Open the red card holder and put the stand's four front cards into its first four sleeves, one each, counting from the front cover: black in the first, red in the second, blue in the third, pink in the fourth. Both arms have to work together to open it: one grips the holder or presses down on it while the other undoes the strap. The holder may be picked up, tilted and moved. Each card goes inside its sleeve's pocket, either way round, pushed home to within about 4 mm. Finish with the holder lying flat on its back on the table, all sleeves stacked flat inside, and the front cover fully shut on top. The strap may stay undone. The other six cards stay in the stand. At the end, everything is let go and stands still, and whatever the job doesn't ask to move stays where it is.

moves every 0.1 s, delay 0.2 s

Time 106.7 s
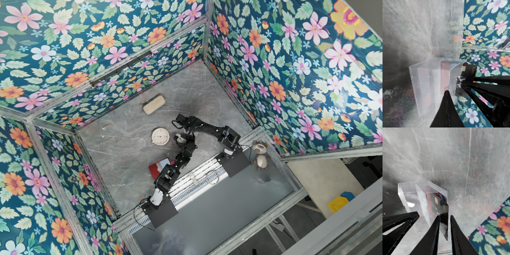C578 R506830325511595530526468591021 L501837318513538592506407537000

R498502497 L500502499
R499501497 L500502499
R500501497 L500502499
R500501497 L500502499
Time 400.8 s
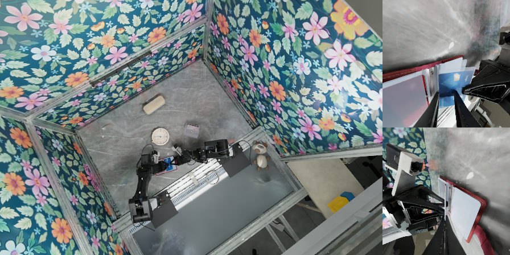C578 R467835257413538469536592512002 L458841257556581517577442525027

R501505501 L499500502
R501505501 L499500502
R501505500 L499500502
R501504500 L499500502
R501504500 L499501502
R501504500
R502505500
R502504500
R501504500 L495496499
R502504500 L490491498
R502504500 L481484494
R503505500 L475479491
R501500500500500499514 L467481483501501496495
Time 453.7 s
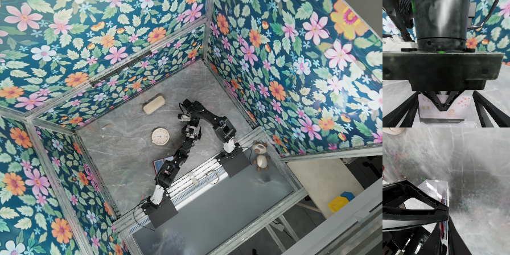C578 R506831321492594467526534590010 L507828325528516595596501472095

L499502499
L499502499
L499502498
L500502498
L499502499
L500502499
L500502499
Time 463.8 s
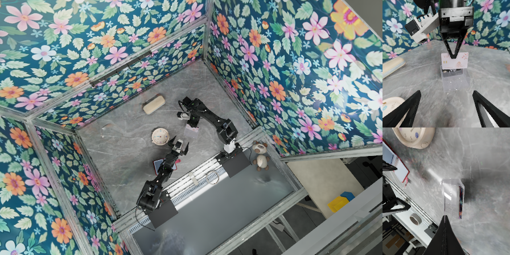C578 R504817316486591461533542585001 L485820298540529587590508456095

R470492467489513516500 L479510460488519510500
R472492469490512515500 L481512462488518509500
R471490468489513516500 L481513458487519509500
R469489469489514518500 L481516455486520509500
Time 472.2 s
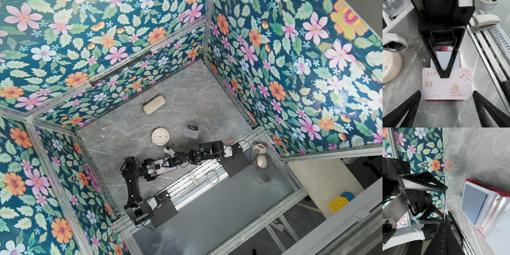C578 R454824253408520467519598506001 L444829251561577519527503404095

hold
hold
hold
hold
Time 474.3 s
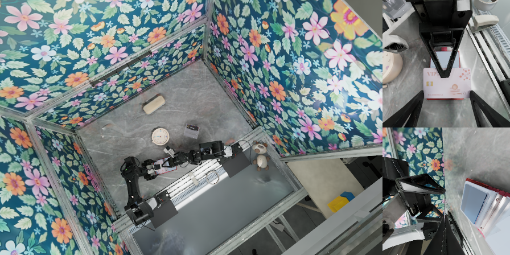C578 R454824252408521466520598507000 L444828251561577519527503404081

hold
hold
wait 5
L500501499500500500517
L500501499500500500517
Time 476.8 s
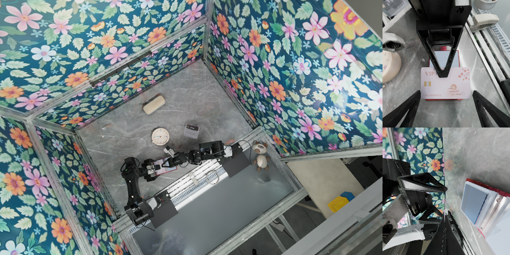C578 R454824253408520467519598506001 L444829250561577519527503404095

L500500500501500500495
L500500500501500500495
L500500500501500500492
L500499501500500500492
L501500500500500500492
L501500500499500499493
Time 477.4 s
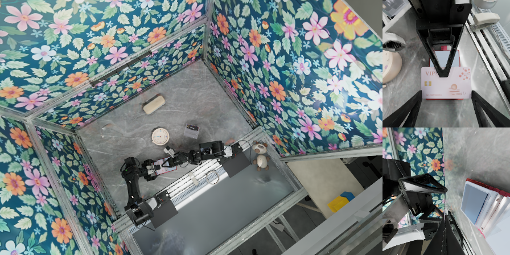C578 R454824253408520466519598506000 L444829250560577520526504404087

L501500500499500499495
L501500500499500499495
L501499500500500499506
hold
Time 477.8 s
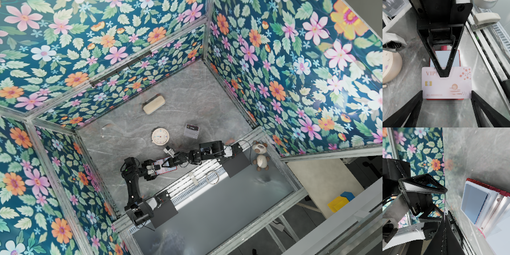C578 R454824253408520466519598506000 L444829250560577520526505404085

hold
hold
R500501500500500500514
R500501500500500500514
R500501500500500500510
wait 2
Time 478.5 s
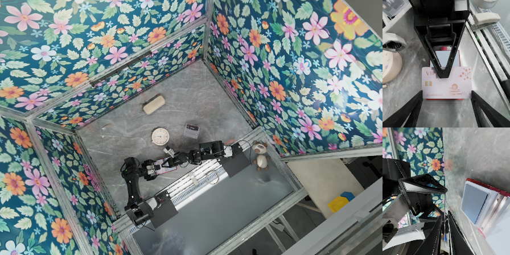C578 R454824253408520466519598506013 L444829250560577520526504404085

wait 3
R514499505
R529496509
R535495510
R530499509502500495500
R522509506504500489500
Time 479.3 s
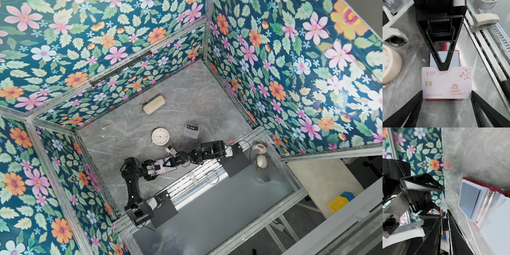C578 R459824254408521467520598506014 L444829250561577520526504404085

R522522505506499482495 L497505501497499508500
R526535506507500476495 L495509501495499515500
R529543508508500473495 L492513502493498521500
R529546508508500473500 L488514503494498524500
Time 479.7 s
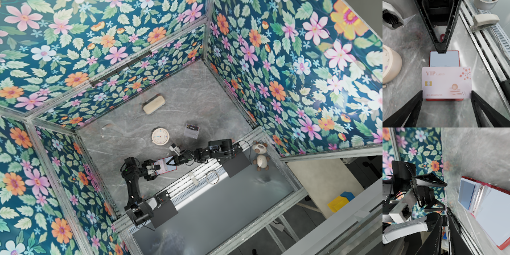C578 R464821256409526468524597508010 L445829250560578519526503404085

R526542507507500477500 L485513504496496522500
R524538507507500479496 L484512505497495520500
R521532507507500482500 L485510505498496519500
R519526507506501484500 L487509504498496517500
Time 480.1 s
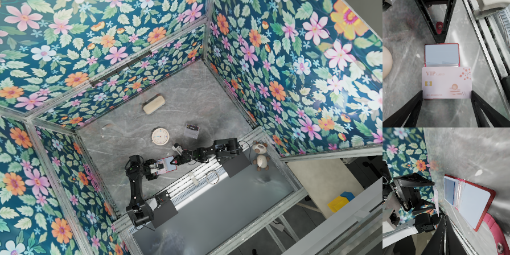C578 R469828257415543470542590512002 L445832250548587513524501403085

R516521506505501487500 L487508504498497516500
R514518506505501488500 L487507504499497515500
R511515505504500490506 L488505504500497513500
R508511504504500493500 L490505505501497513500
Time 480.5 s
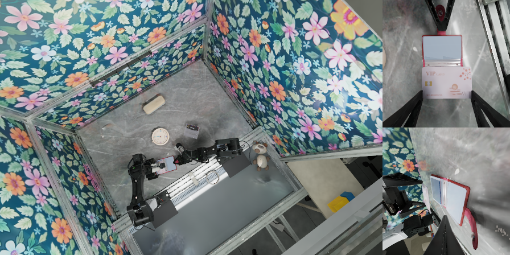C578 R472834258421554472552584515000 L444835250538592509525499403085

R505507503503500495500 L492505506501497513500
R503504503503500497500 L494505506501498514500
R503503503502500497500 L494505506500497514500
R502503502502500497500 L493504505501497512500
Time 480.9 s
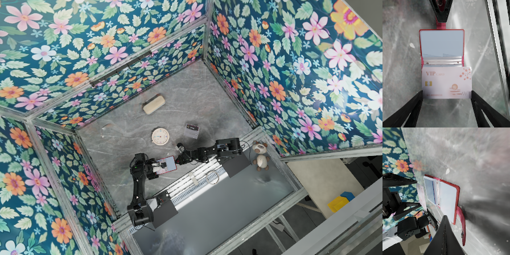C578 R474836259424559473556581516000 L443836250531595507525499403085

R502502502 L491503505502497509500
R501502502 L490502506503497508500
R501502501 L491501506503497507500
L492501505503497506500
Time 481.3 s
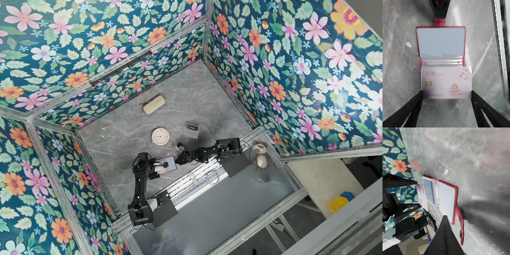C578 R474837259425560473558580517000 L444837250526597505525498403085

L493501505503498506500
L494501504503499505500
L496500503502499503500
L498500501
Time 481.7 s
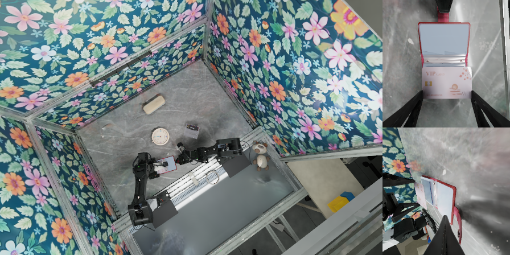C578 R475837259426561474559579518000 L443837251522597507527500404085

hold
hold
hold
hold
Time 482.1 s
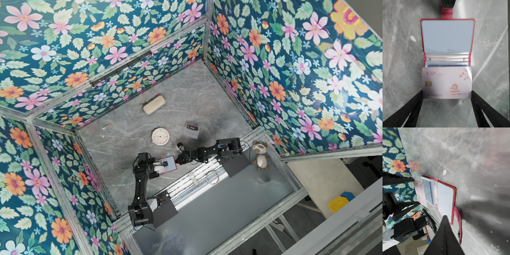C578 R474837259425561474559579518000 L442837252520598508528502404085

R501507500 L503504501
R503513500 L505506501500501500500
R504517500 L506508502
R505518500 L506509503499501500500
R507516500 L505510504499501501500
R505512500 L505511503
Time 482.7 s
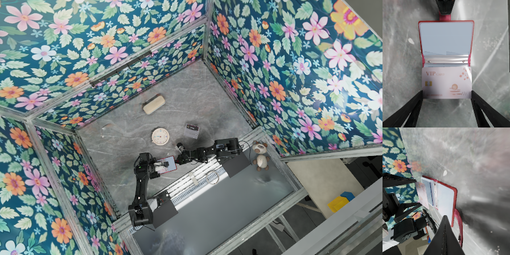C578 R474838259425560474558580518000 L443838252520598508526503404085

R506511500 L503509502
R507513500 L503508501
R507515500 L503507502
R508515500 L504507501
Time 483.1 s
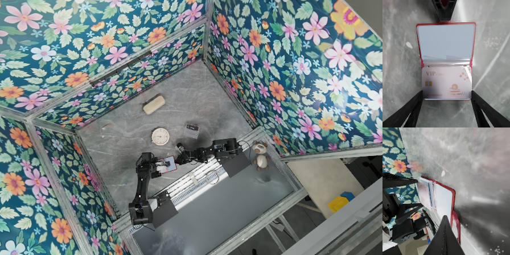C578 R473839259424559474557580518000 L445840252519598508525503403085

R509514500 L504508501
R509512500 L504507501
R508511500 L503507501
R508511500 L502505501
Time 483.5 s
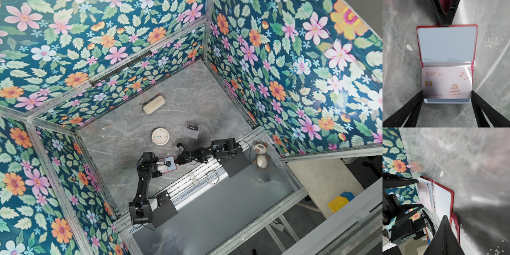C578 R473840259424559474557581518000 L446841253519598509525504403085

R509512500 L501505500
R508511500 L500504499
R505507500 L500504499
R501502500 L500504499
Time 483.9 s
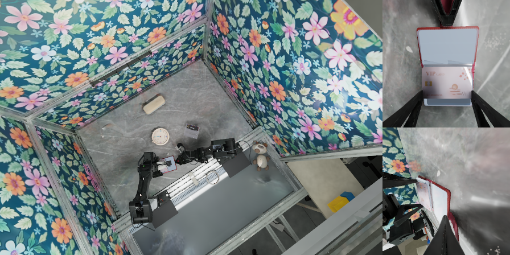C578 R474842259425560474558580518000 L447842253519598509526504403085

R501502500 L500504499
R501502500 L500502500
R501502500
R501502500
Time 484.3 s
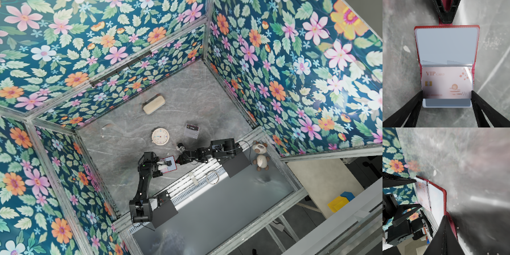C578 R475842259425560474558580518000 L447843253519598507526502403085

R502502500
R502502500
R501502501
R501502501
R502502500
R502502500
R502502500 L501500500
R502502500
R502502500
R501502500 L501500500
R501502500
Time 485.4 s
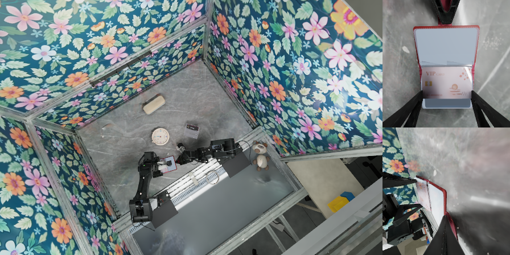C578 R475842259425560474558580518000 L447843253519598507526502403085

R501501500 L502500501
L502500501
L503500501
L503500501
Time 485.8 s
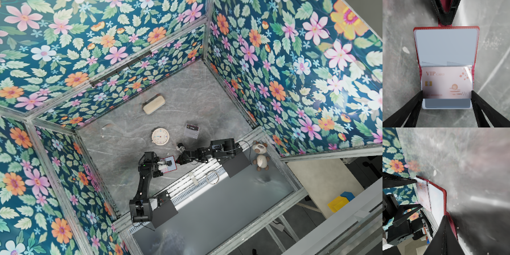C578 R475842259425560474558580518000 L447843253519598507526502403085

L502500501
R501501500 L502500501
L502500501
L503500501
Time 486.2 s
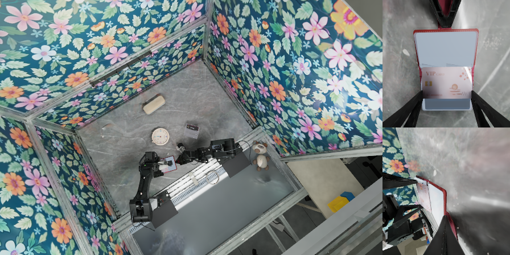C578 R475842259425560474558580518000 L448843253519598507526502403085

R501501500 L503500502
L502500502
hold
hold
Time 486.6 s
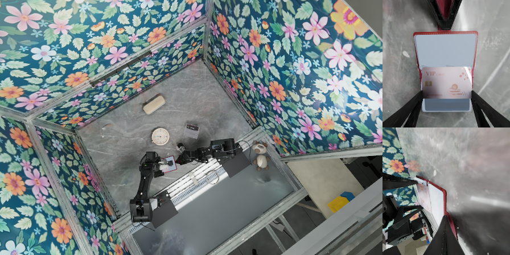C578 R475842259425560474558580518000 L449843253519598507526502403085

hold
hold
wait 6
L498499499
L495499499500501501500
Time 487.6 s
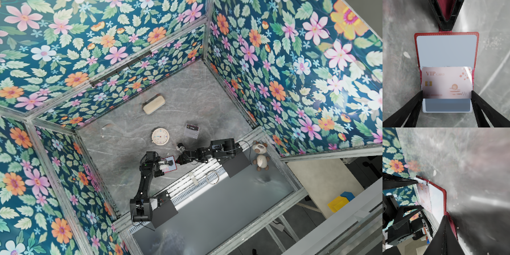C578 R475842259425560474558580518000 L449843254519598507526502403085

L493499498
L491499497
L491500497
L492500496
L496500497
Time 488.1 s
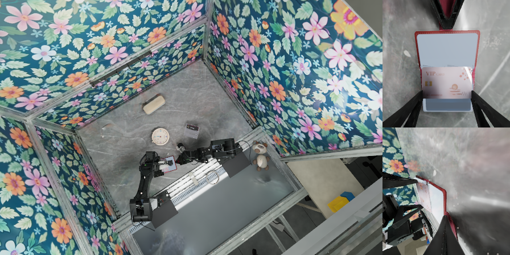C578 R475842259425560474558580518000 L448843254519598508526502403085

L498500496
L500500497
L500500497
L500500497
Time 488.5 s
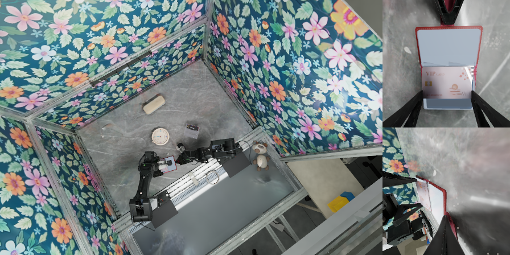C578 R475842259425561474558580518000 L447843254518598508526503403085

L500500497
L499500497
L500500497
L500500497
L500500498
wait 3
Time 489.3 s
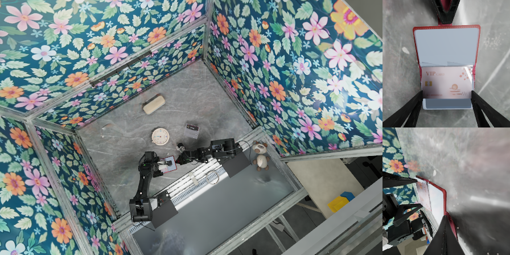C578 R475842259425561474558580518000 L447843253518598507524502403085

hold
hold
L501500499500499501500
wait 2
L501500500
L502500500
L502500501
L503500501
L503500501
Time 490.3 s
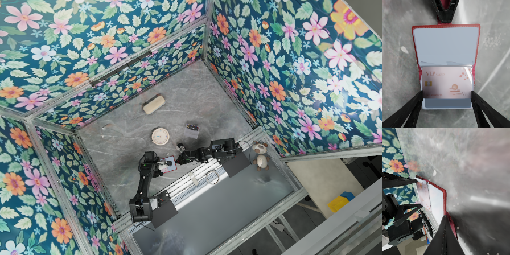C578 R475842259425561474558580518000 L447843253517598507525502403085

L504500501
L503500502
L503500502
L503500503
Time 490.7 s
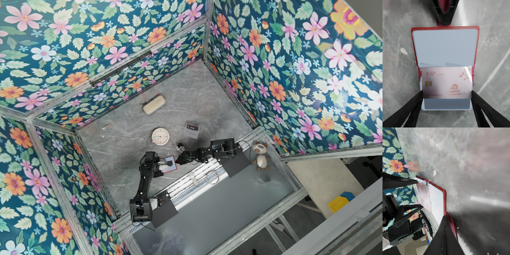C578 R475842259425561474558580518000 L448843253517598506525502403085

L503500503
L503500503
L504500503
L504500503
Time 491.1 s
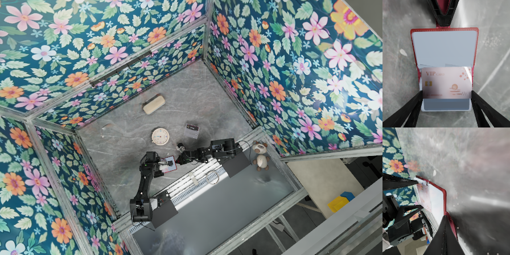C578 R475842259425561474558580518000 L448843253517598506525502403085

L503500503
L503500503
L503500503
L503500503
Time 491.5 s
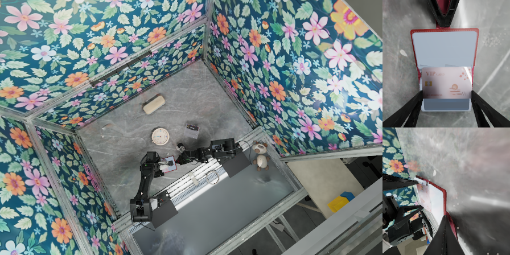C578 R475842259425561474558580518000 L448843253516598506525502403085

L502500503
L501500502
L501500502
L501500502
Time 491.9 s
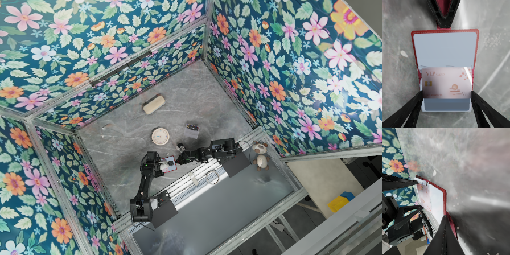C578 R475843259425561474558580518000 L449843253516598507525502403085

L501500502
L501500502
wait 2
L501500502500500498500
L501500502
L501500502501500497500
L502500502502500493500
L504500502503500490500
L505499502503501489500
L506498501503502490500
L506497500503502491500
L506497500503502492500
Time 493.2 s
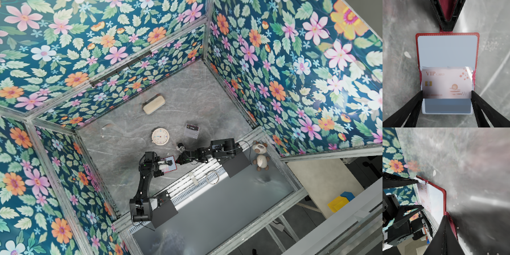C578 R475843259425561474558580518000 L449843254523597508527502404085

L508498500503502493500
L510498501502502494500
L510498501502501495500
L509499501502501496500
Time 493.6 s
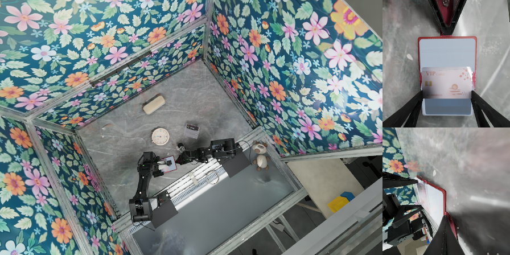C578 R475843259425561474558579517000 L450843254528595510526502403085

L509500501501500496500
L510501501501500495500
L512501501502500494500
L514502502502500494500
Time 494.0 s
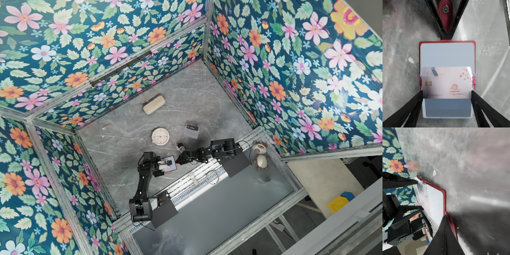C578 R475843259425561474558579517000 L451843255530595510525502403085

L515502502502500493500
L514501502501499493500
L510501501501499495500
L507500500501500496500
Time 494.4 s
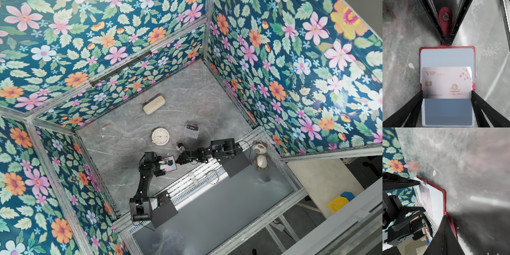C578 R475843259425561474558579517000 L454844255533594512525503403085

L505500499
L504500499
L503500499
L503500499
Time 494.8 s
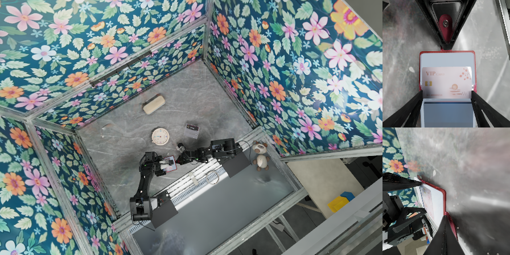C578 R475843259425561474558580517000 L455844256536593512525503403085

L502500499
L502500498
hold
hold
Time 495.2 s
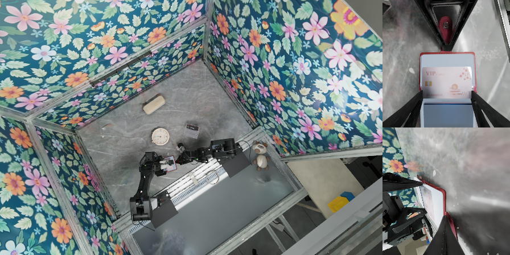C578 R475843259425561474558579517000 L456844256537592513526503403085

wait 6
R501492500
R503484500
R503484500
R500479500 L499500500501500497500
